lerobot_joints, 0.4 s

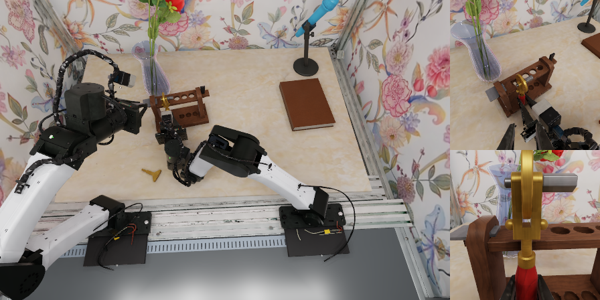R joints 66 147 79 77 57 -6, 349 151 93, 98 17 10, 17 -99 -3, 18. L joints -24 47 52 -37 1 0, 256 188 271, 78 -36 -51, -41 -91 1, 22. Camera -191 -34 829, 47 -1 -88, -4 -100 -1
{"right_j1.pos": 65.9, "right_j2.pos": 146.6, "right_j3.pos": 78.5, "right_j4.pos": 77.5, "right_j5.pos": 56.5, "right_j6.pos": -5.8, "right_grip.pos": 20, "left_j1.pos": -23.9, "left_j2.pos": 47.3, "left_j3.pos": 52.4, "left_j4.pos": -36.8, "left_j5.pos": 1.3, "left_j6.pos": -0.2, "left_grip.pos": 24}

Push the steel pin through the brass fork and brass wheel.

{"right_j1.pos": 65.3, "right_j2.pos": 148.9, "right_j3.pos": 78.9, "right_j4.pos": 80.2, "right_j5.pos": 54.4, "right_j6.pos": -7.6, "right_grip.pos": 0, "left_j1.pos": -23.9, "left_j2.pos": 47.3, "left_j3.pos": 52.4, "left_j4.pos": -36.8, "left_j5.pos": 1.3, "left_j6.pos": -0.2, "left_grip.pos": 23}
